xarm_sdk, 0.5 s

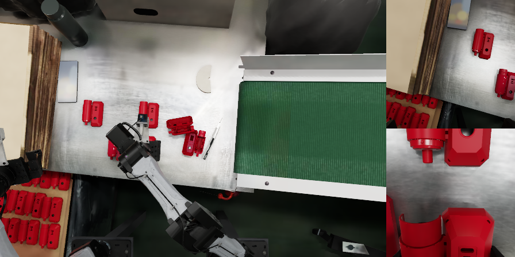R 348 86 47, 18 5 -98, -4 -100 -5, 70. L 308 368 294, 49 9 -87, 17 -98 -1, 94. Camera 286 -92 1083, 12 1 -99, 0 -100 -1
right.set_servo_cartesian([348.4, 86.0, 46.6, -176.8, -10.0, -3.1])
right.set_gripper_position(625)
left.set_servo_cartesian([308.1, 368.1, 293.7, -179.6, -30.0, 9.9])
left.set_gripper_position(845)

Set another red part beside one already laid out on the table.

right.set_servo_cartesian([349.9, 87.0, 23.8, -176.4, -10.1, -3.2])
right.set_gripper_position(526)
left.set_servo_cartesian([308.0, 368.2, 293.8, -179.5, -30.1, 9.8])
left.set_gripper_position(847)
